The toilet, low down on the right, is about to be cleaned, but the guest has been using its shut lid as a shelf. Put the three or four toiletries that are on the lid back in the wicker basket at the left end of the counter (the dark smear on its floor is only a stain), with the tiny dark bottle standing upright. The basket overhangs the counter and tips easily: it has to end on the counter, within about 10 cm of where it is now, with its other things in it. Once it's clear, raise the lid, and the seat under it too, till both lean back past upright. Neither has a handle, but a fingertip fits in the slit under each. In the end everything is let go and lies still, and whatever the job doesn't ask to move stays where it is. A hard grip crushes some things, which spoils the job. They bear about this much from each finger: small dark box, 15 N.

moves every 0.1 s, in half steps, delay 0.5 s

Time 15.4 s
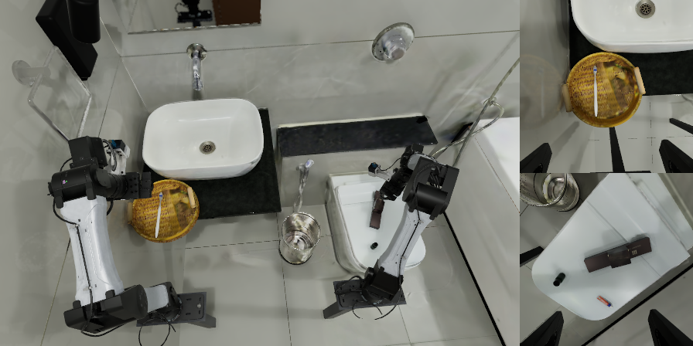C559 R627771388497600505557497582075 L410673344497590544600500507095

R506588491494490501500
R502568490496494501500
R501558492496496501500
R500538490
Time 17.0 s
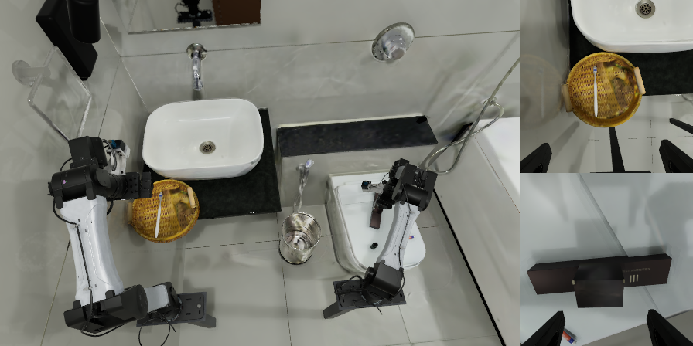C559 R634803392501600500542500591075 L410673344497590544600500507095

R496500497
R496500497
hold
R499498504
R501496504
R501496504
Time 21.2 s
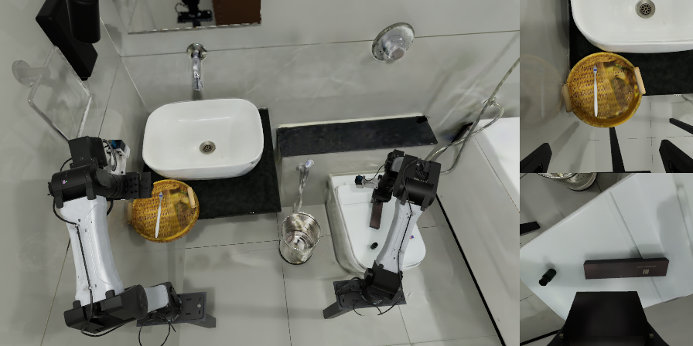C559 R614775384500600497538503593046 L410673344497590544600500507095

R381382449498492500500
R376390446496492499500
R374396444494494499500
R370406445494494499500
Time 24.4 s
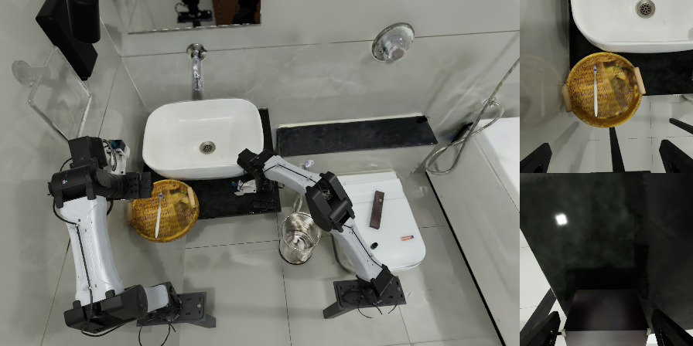C559 R499744369501600499510501599083 L410673344497590544600500507095

hold
hold
R500482500 L516508503498510502500
R500462498 L531518506495518505500
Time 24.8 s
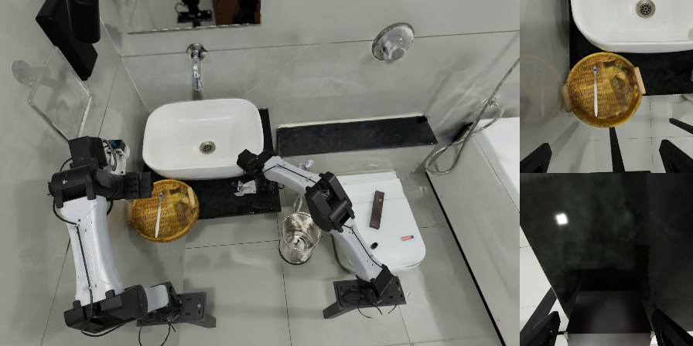C559 R499744368501600499510501600083 L411673344497590544600500506095

R503434496500500500500 L555530512491532506500
R505408497502502500500 L566540514490540510500
R533394496502512500500 L578546519488550512495
R564388494502520500500 L585556522485556516495
R611404496502534500500 L595560526485562517494
R646424503504548501500 L601566527484566519500
R665448508504556501500 L603566527484570519495
R659462517507558503500 L603566527484570519500
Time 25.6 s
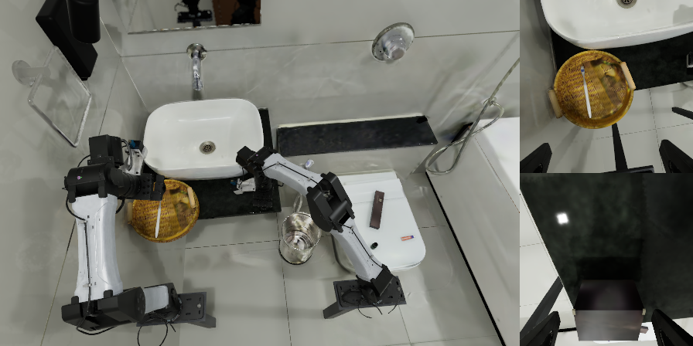C559 R499738368502600498510501599083 L421678346502592540599503488093

R649474522511558506500 L603568527482570519495
R646480523513558505500 L605564526484572519500
R646492527513558505500 L607558528487572518495
R644502533513558505500 L609552528487574516500
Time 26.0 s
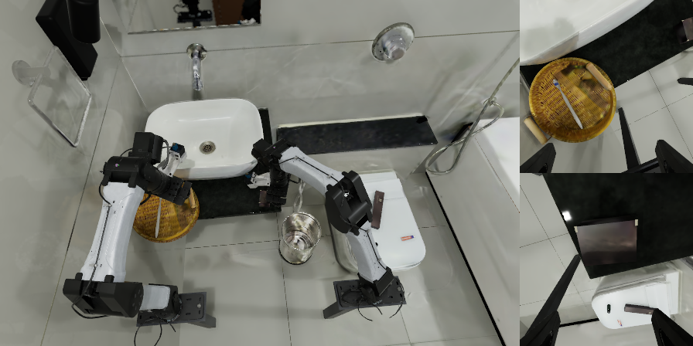C559 R520728365504600495529504596083 L439687349508595529588507453086

R642520537514558503500 L605554528487570514500
R637532540514558503500 L599558525485568514500
R630544543514558501500 L592562519485564514500
R627554548514556501500 L588562518487560514500
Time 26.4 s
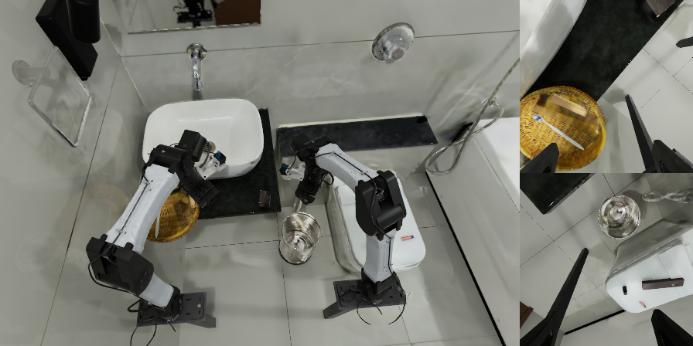C559 R549729367503600493559504580083 L459701354506599514560508421080

R625570552512556500495 L581564515488554512495
R623590549508556499495 L575564514488548512495
R617600548506554499495 L565564512490542510500
R613602549507554497500 L559564511490538508500
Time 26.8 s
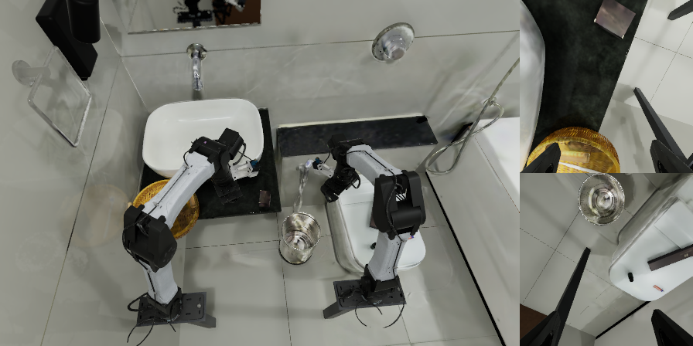C559 R573737370501600495581503558083 L477711360504600507530506405079

R612600555509554498495 L548558505492530509500
R616594564513556496495 L544552506493526507500
R621590569513556494495 L532542502493520507500
R622590567513556494500 L522534500493516505500
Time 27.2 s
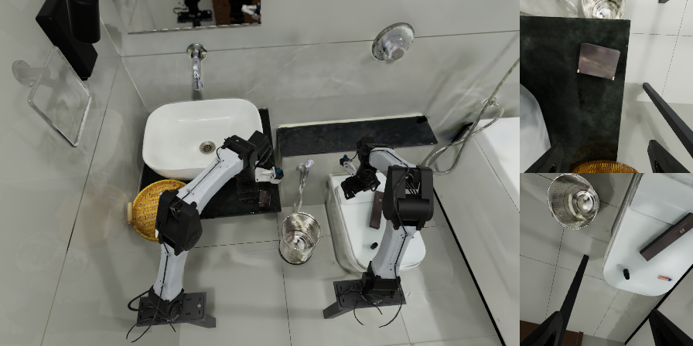C559 R593752374499600494595502532078 L491722365502600504507504400075

R619594563511556496500 L508522491493510505500
R616598556509556496500 L499514486493508507500
R601600545507550497495 L497508485493506505500
R588600539505544497495 L497508485493504505500
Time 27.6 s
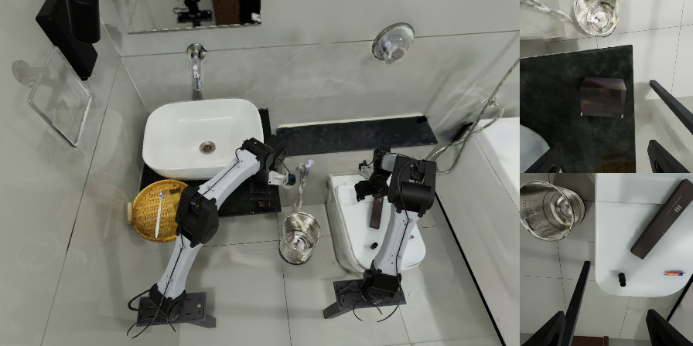C559 R608768379499600494600502509072 L498729368502600504496504400075

R564596528505534497500 L497508485493504505500
R547592521502526498500 L497508485493504505500
R530578514502518498500 L497508485493504505500
R522570512502512498500 L498508489493502505500
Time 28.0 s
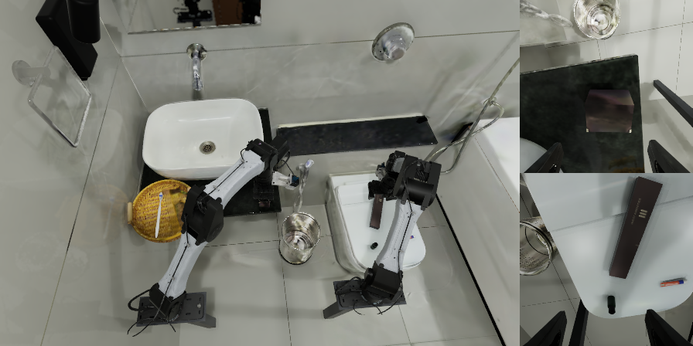C559 R627788387499600497598500480068 L499730369501600504493504400075

R517552509505510497500 L497506493
R516540511505508497500 L499502496
R516520511505506497500 L496500497
R518508513505506497500 L498498498
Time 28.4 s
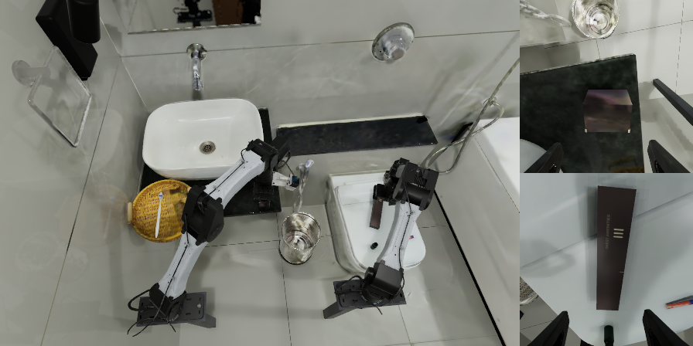C559 R633804389499600497595500470067 L499731368500600502492502400075

R518498512505506497500
R517498509505506497500
R515498509502506498500
R515498507502506498500
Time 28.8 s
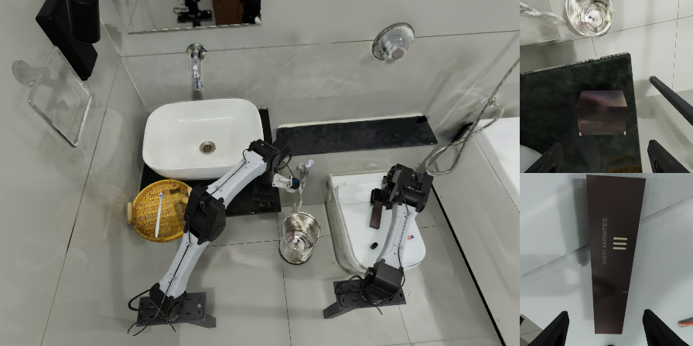C559 R633811389499600497595500468067 L499732367499600500492500400075

R513498505
R507500497
R501502494
R498502498
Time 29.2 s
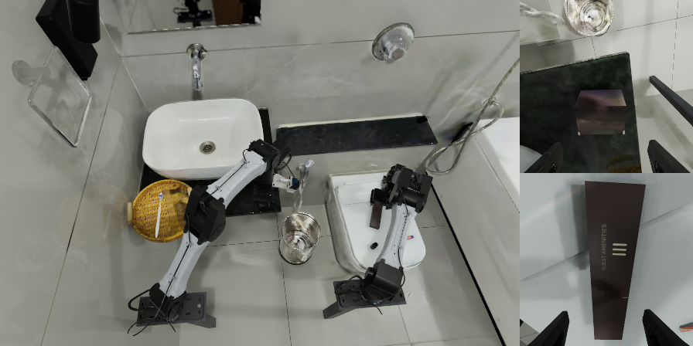C559 R634811390499600498595500468067 L499732367498600500492500400075

R496502497
R496502497
hold
hold
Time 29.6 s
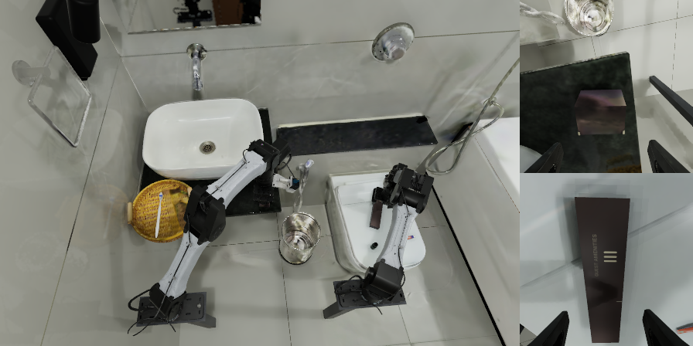C559 R635811391500600499594500466067 L499732367498600500492500400075

hold
R500516502500498500500 L499514504
R499534504 L501526508
R499550504500496500500 L500542510
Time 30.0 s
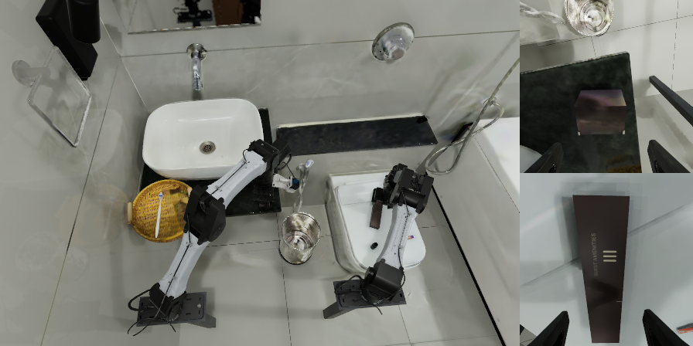C559 R635811390500600499594500465067 L499732367498600500492500400075

R498556500 L504552513
R498546498500496500495 L504556511
R502534502500496498495 L508554514505500495500
R503516507502496498495 L509544516507500495495
R506504511504498499495 L509536516507500495495
R504496509502498498495 L511520518507500495495
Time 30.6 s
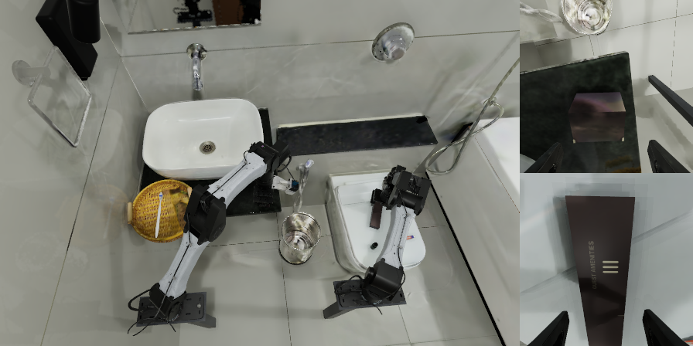C559 R635818390499600498594500465067 L498737366497600498492498400075

R504496509502498498495 L507512516505500495495
R504496509502496498495 L506508513503500496495
R503498505502498498495 L504508509502500498495
R502500502502498500495 L503506507502502498495
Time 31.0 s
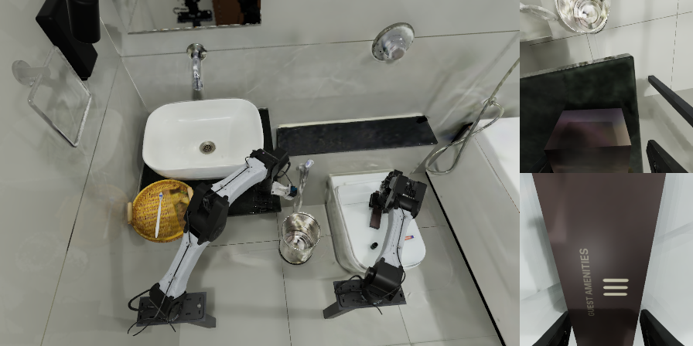C559 R635823390499600497594500465059 L498744366497600499492498400070

R502500502500498500495 L503506507502500498495
R500500502500498500495 L501506506500500500495
R500500502500498500495 L502506502500500500495
R500500498500498500495 L500504502500500500495
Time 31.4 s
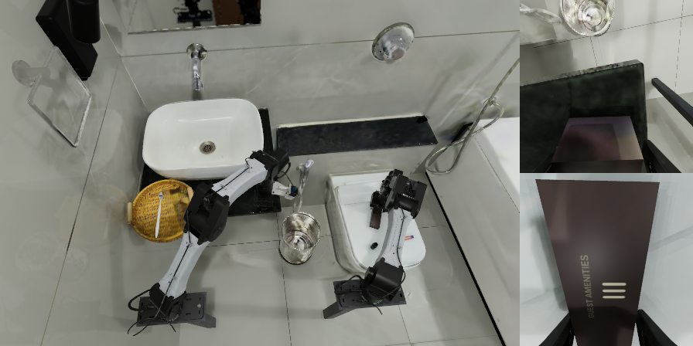C559 R635822390499600498594500466053 L499745367498600500492500400064

R500500498500500500495 L500504502500500500495
R498482498500500500495 L500504500500500500495
R498462500500500500495 L498504500498500502495
R500432500500500500495 L498486500498500502495
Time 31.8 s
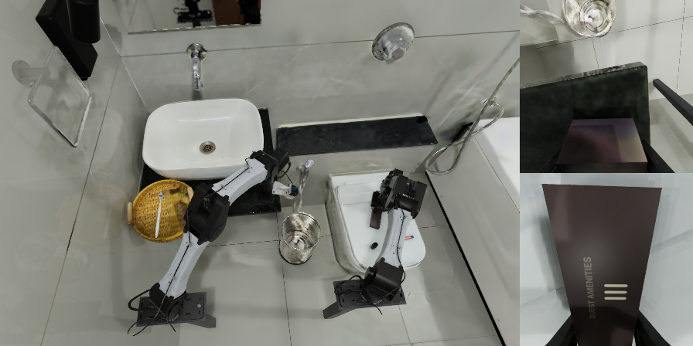C559 R635822391500600499594500466046 L499745367499600501491501400057

R508398514504500499495 L498466500498500500495
R511366527507498495495 L496438499500500500495
R513344539511496494495 L493416497500500500495
R494334533511486494508 L477402494500498502495
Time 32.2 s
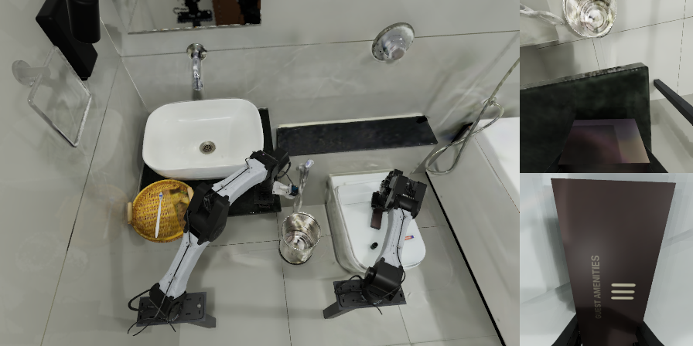C559 R634823389499600497594500467040 L499745367499600501491501400050

R472338517509478496500 L459394488497498504495
R435348498507462497500 L428402483497494507508
R412356490504450499500 L406400480499492508500
R399360487507442497500 L386406479503490507500
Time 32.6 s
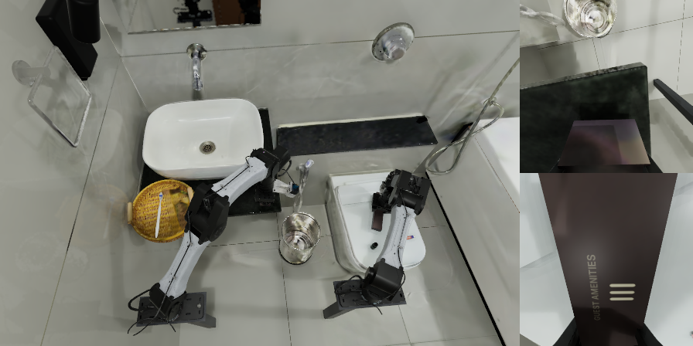C559 R633812387497600495594501467040 L500740368500600501491501400046

R398362491509438498500 L374416479505492507500
R399360487509438498500 L369430480506492509500
R399362485509436498500 L372440486508492510500
R396364479507436497500 L376446489509494508500
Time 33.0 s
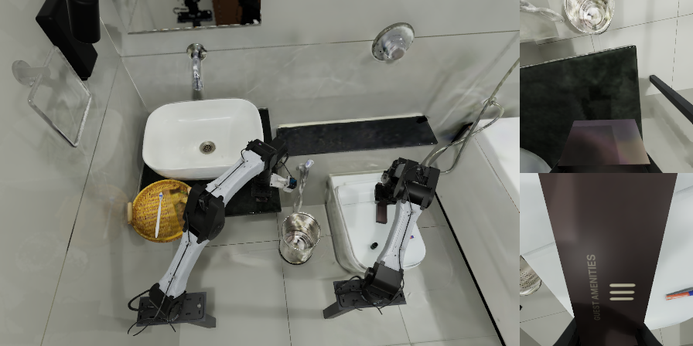C559 R622789384498600495599501485040 L491730367497600498494498400046

R394366470504436499500 L378448489511494508500
R390370465502436498500 L378450489511496508500
R392372459502438500500 L376452489511496508500
R386378456500438500500 L376458487511498506500
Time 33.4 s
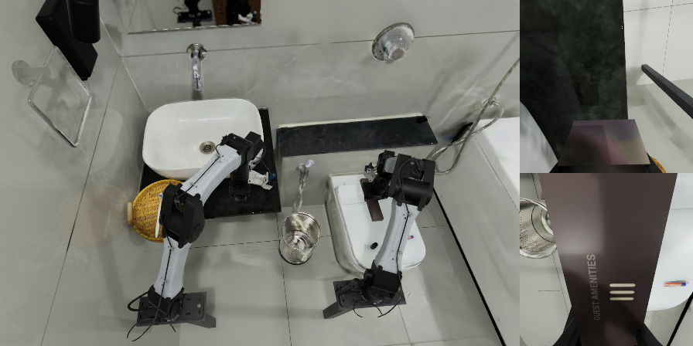C559 R607772382499600497599501514040 L473723364493600496501496400046

R383384452498440500500 L375462485509498506500
R377394453498440500500 L375466483509500506500
R372400454498442500500 L377470483509500506500
R368406465500444498500 L377474481509502506500
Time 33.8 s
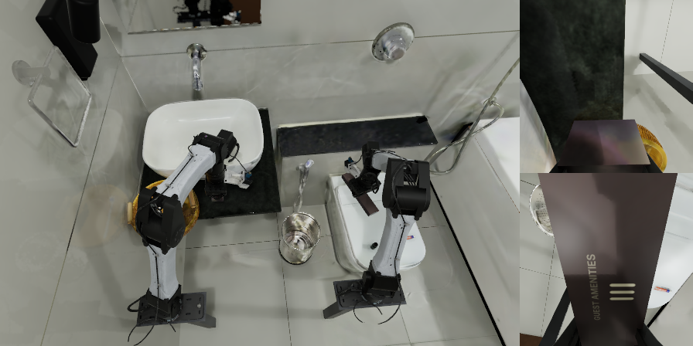C559 R586751379500600500586500550040 L451719362490599495507496400046

R363410470502446500500 L377476481507502505500
R360424474502450500500 L379478482507504505500
R358438474502454500500 L380480480507504505500
R358462476500458498500 L382484478507506505500
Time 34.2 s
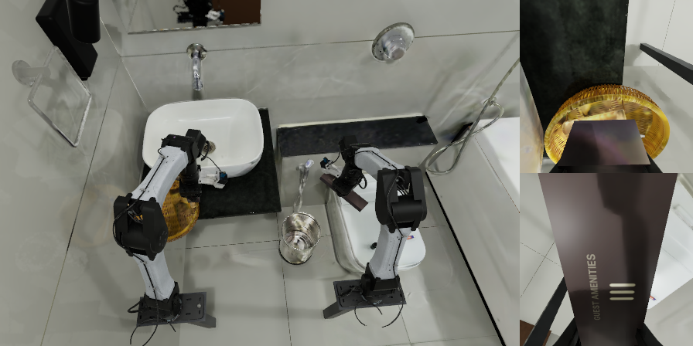C559 R564739373501600498565501576040 L431717360489599495512496401046

R356488477496462497500 L382484478507506505500
R359506482495464495500 L400504481507506505500
R360508486495468495500 L417522485507506505500
R368504490496472497500 L453540489505508505500
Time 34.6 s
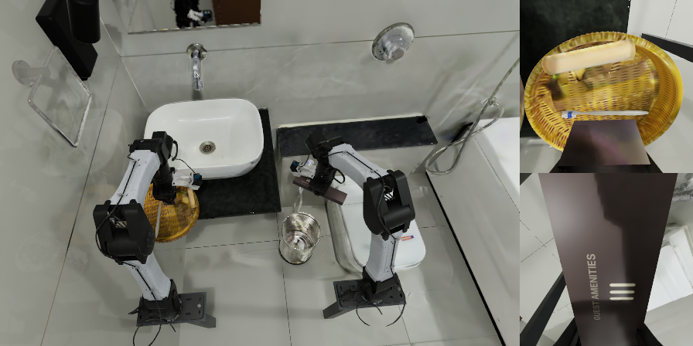C559 R542728371500600501543499590040 L414718358489599495515497401046

R376502487498472498500 L474546497507508505500
R401514486498478498500 L487540504507506505500
R419528485497480495500 L491532506507504505500
R456546486495488495500 L492514509507502505500
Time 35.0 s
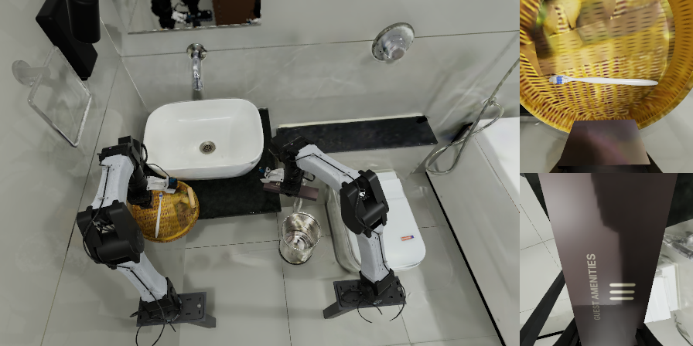C559 R516729369500600500521500598040 L396721354490599495518497402046

R481556490497492495500 L495506505503502505500
R499554494
R498550500 L499500496
R495540505 L499498496
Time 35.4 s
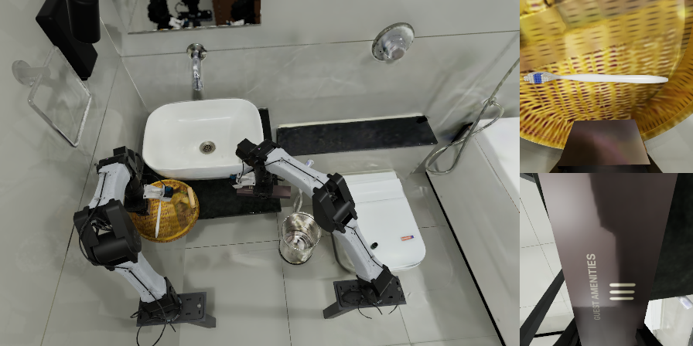C559 R494733369500600501505499600040 L393729354489599497514499401046

R493534507 L499498494
R493520507 L497498493
R495512505 L497498493
R497506504502500500539 L499496496
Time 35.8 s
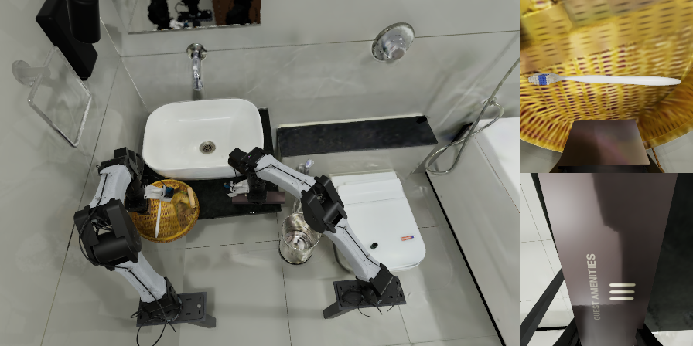C559 R493741367503600498503502600040 L393729355489599499514500401046

R500504500500500500539 L500496498
R500504500500500500521 L500494500
L500494500
L500494500
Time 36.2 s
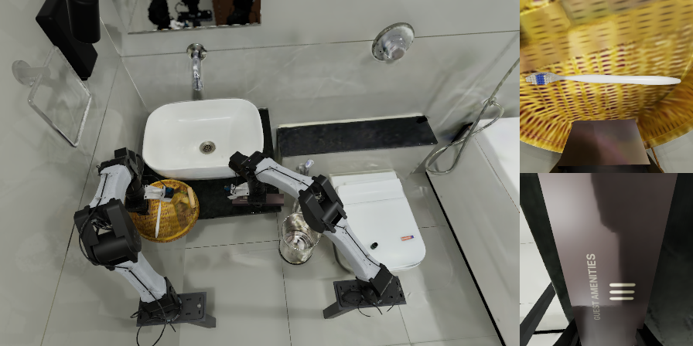C559 R493745367501600499503501600040 L393730354488599498514499401046

L500496500
L500496500
L502496500
L502496500
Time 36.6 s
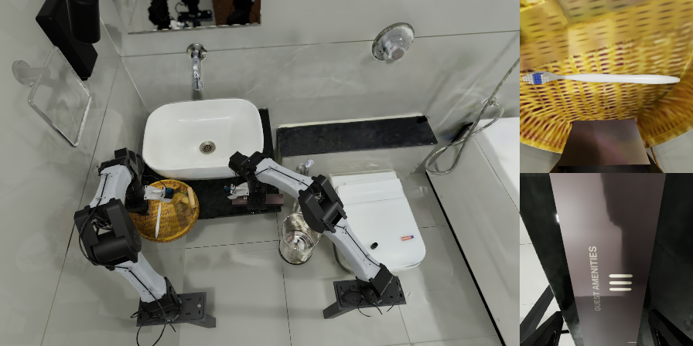C559 R492745368501600500503500600077 L393730354488599497514499401046

L500496500
L500496500
L500496500
hold
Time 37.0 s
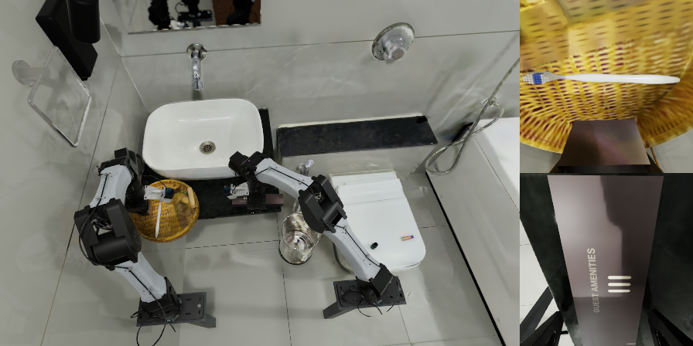C559 R492745368501600500503500600077 L393730354488599497514499401046

hold
hold
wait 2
R500480500 L500516502
R500460498 L499532504
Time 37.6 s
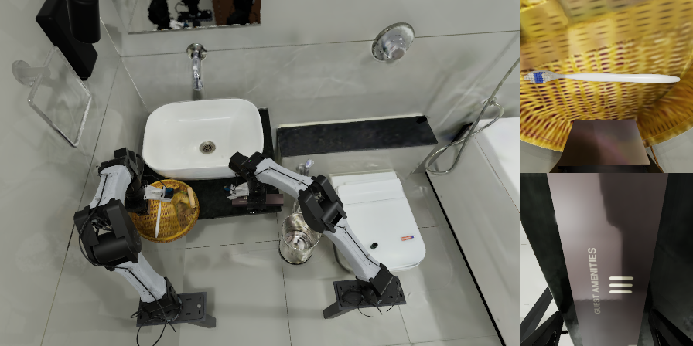C559 R493745367502600499503501600077 L393730354487599498514500401046

R503430496 L499550504
R501406496 L499562506
R527390495502514500500 L496564509
R556386492500526500500 L496564511
R608406490498548498500 L496560511
R643414498502566500500 L496554511
R663430508506580503500 L498542510
R655444521513586508500 L499532508
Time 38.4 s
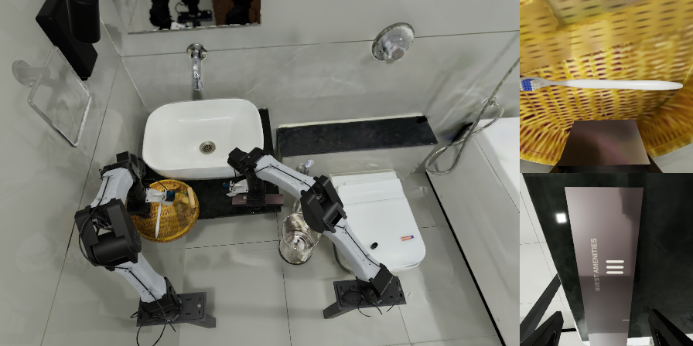C559 R492737368501600500503500600077 L393734353487599498514500401046

R644458523515588509500 L499528504500500500521
R642466522517586507500 L500526502498500500521
R640474522517586507500 L500524502498500500512
R643482518517586505500 L500522502
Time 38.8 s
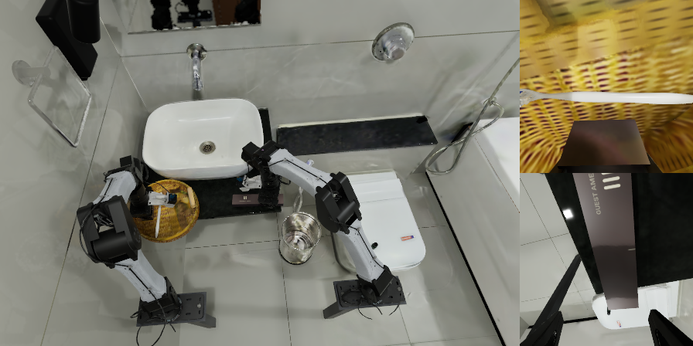C559 R517729365506600493534504594077 L393740354487599499514501401046

R643492516515586505500 L500502502
R642502514516584503500 L500480498
R640514514516584503495 L500450500
R640524512516582501495 L498426502
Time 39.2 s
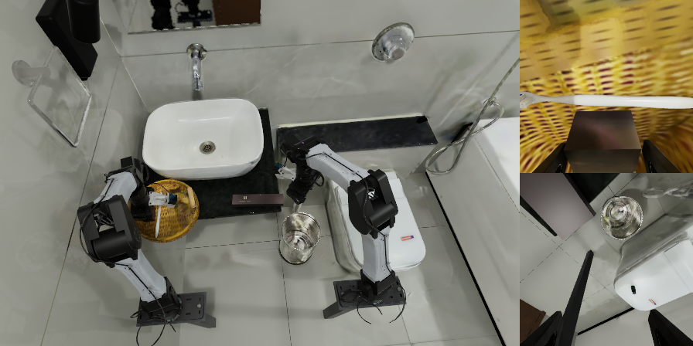C559 R540729365504600493567503574077 L392740354487599500514502401066

R636534511516580499495 L502406502
R636540513518578499495 L507396497
R632546514519576497495 L518384491
R632556514517574497495 L527376489
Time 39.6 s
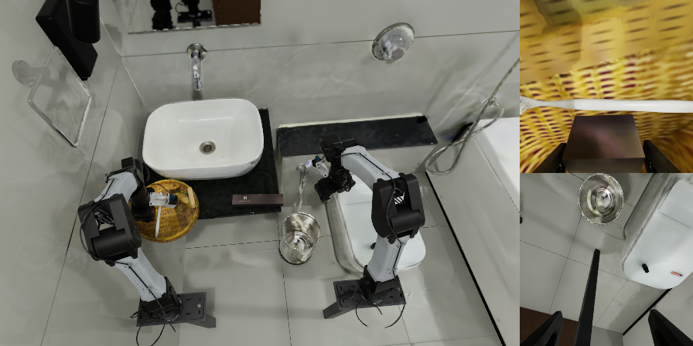C559 R569734364502600491594501533075 L392740354487599498514500401066

R630568514515574497495 L551380489499500496500
R631582508511572496495 L572388487497498493500
R631584506511572496495 L603420483496496487500
R635580509511572494495 L623446482497496481500
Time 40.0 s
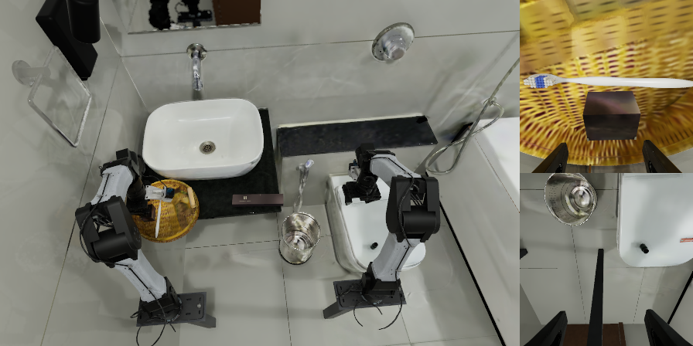C559 R589743361500600492600500497069 L392729356487599499514501401066

R636578511511572494495 L637468483498494477500
R639576516512574492495 L640476489500492476500
R645572521514574490495 L642482494504492476500
R647572519512574490495 L641482496505490474500
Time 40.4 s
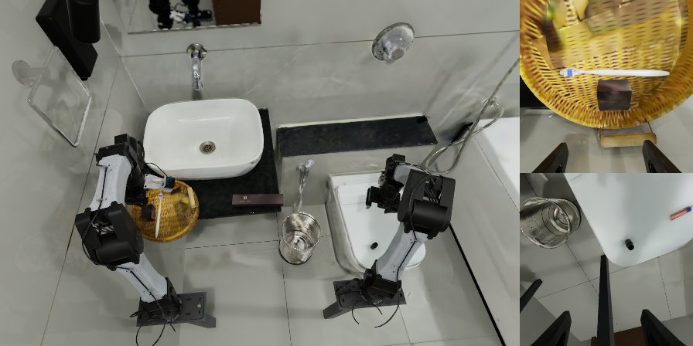C559 R610756359498600494592499460062 L400714358487599500511502401066

R646574515510574492495 L641484496505490474500
R644576511510574492495 L640486500505490472500
R627580507507566493495 L640488504507490473500
R609582504505560493495 L641490508507490473500
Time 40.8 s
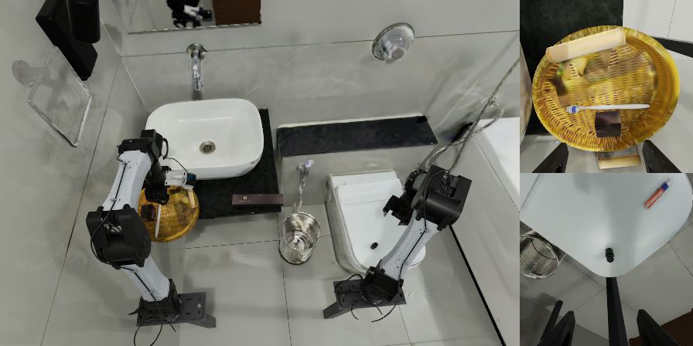C559 R630772356496600494570498429055 L422713358496600499508499400066

R580584507505546495495 L640498514505490474500
R560584507505536495495 L639506518505492474500
R539574509505524497495 L631520526502494476500
R530566514505516495495 L627526530504496478500
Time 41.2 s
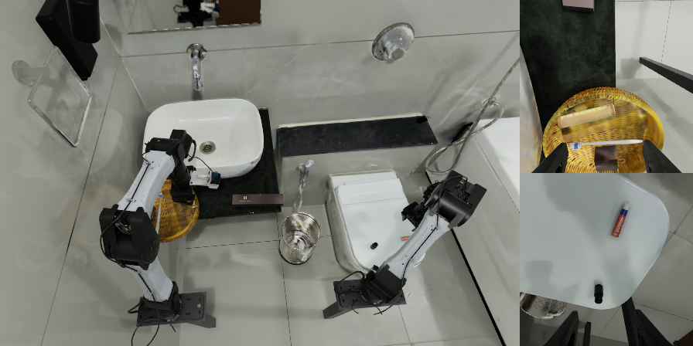C559 R654789354497600497537498407048 L446713357507600500507499400066

R523546517505510495500 L618534534504498480500
R521534516505508495500 L611540537506500481500
R521514516505506495500 L601544539505502483500
R521502516507506495500 L590546539507504485500
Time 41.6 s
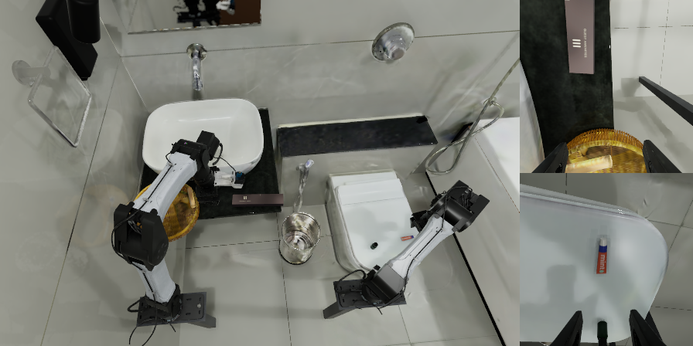C559 R661803353497600497522498403042 L464716357515599500506499400066

R520492514505504495500 L579542537506506487500
R518492513505504495500 L571536534506506489500
R516492511505504497500 L558524529506504491500
R516492511505504497500 L550516526506504491500
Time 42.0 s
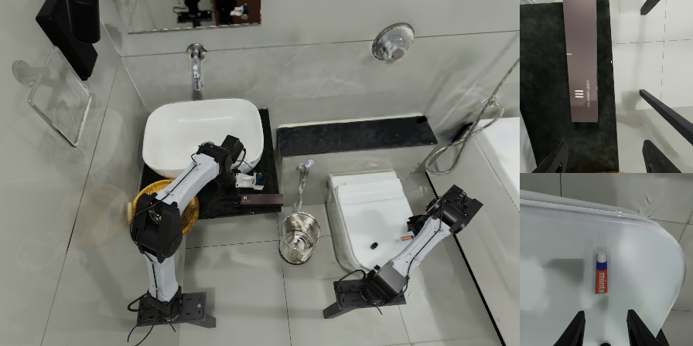C559 R661812353497600497520498402039 L479725360520598499504498400066

R514492511505504497500 L537504519504502491500
R511494506 L528496515504500491500
R507496503 L520492512503498493500
R506496503 L519490510501498492500
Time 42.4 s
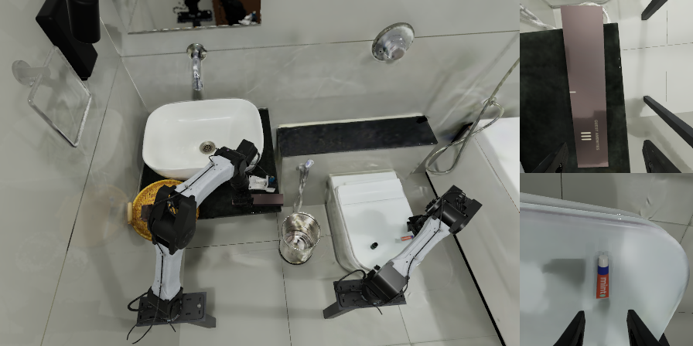C559 R662812354498600498520498402039 L488733364521598498499498400066

R504496503 L519490508501498492500
R502496502 L519490508501498492500
L515492505
L512496502
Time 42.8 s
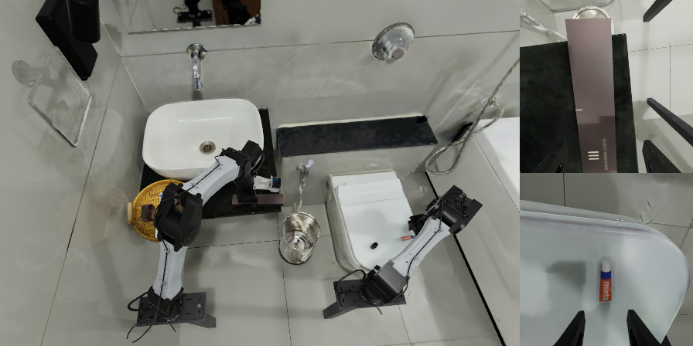C559 R663812355499600499519499402039 L490735365522598499498500400066

L508498499
L504500499
hold
hold
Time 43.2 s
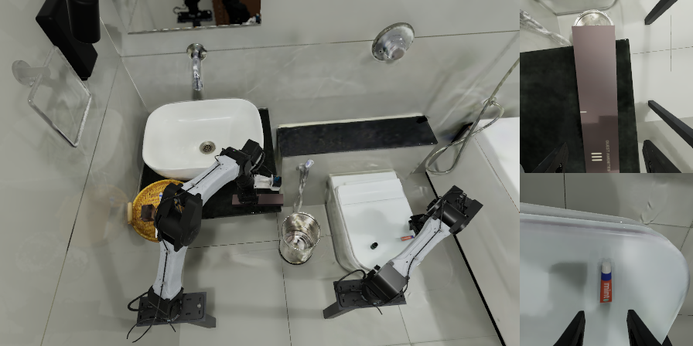C559 R664811355499600499518499402039 L492734366524597500499500400066

hold
R498514500500502500500 L503518505
R498528500500504500500 L508536510500498502500
R498546500 L510552510
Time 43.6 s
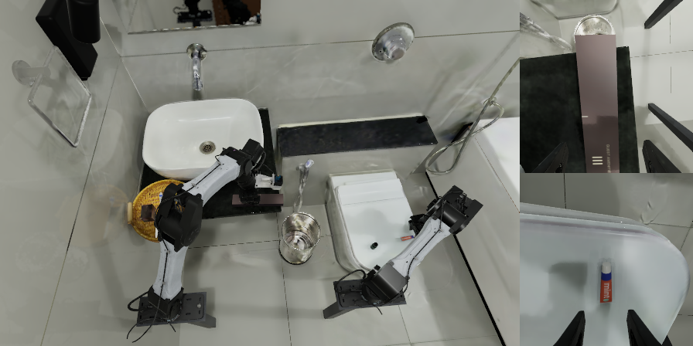C559 R664811355499600499518499402039 L492734366525597500499500400066

R495566495500504500500 L509560508
R488572490 L503552507502498500495
R484566487 L498548502502498500495
R489550492497502504495 L496534499502498502492
R495540495498502502495 L494522499500500502492
R496528497498502500492 L494512499500500502492
